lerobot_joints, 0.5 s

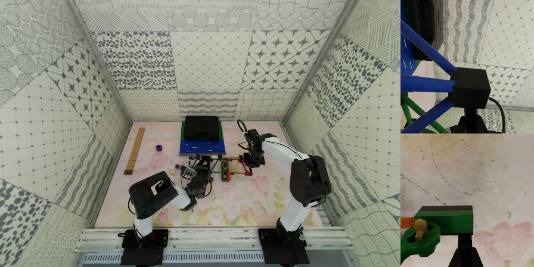R joints 15 103 76 -60 0 18, 327 -221 80, 2 0 -100, -5 -100 0, 10. L joints -57 106 32 78 -46 -96, 327 30 169, 98 -19 2, 1 15 99, 10. Camera -99 53 877, 64 0 -77, -1 -100 -1
{"right_j1.pos": 15.1, "right_j2.pos": 103.3, "right_j3.pos": 76.2, "right_j4.pos": -60.1, "right_j5.pos": 0.3, "right_j6.pos": 17.7, "right_grip.pos": 11, "left_j1.pos": -57.1, "left_j2.pos": 106.4, "left_j3.pos": 32.0, "left_j4.pos": 77.9, "left_j5.pos": -45.7, "left_j6.pos": -95.8, "left_grip.pos": 11}

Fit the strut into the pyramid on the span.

{"right_j1.pos": 15.1, "right_j2.pos": 103.3, "right_j3.pos": 76.2, "right_j4.pos": -60.1, "right_j5.pos": 0.3, "right_j6.pos": 17.8, "right_grip.pos": 0, "left_j1.pos": -59.8, "left_j2.pos": 109.5, "left_j3.pos": 37.7, "left_j4.pos": 73.6, "left_j5.pos": -56.6, "left_j6.pos": -90.0, "left_grip.pos": 0}
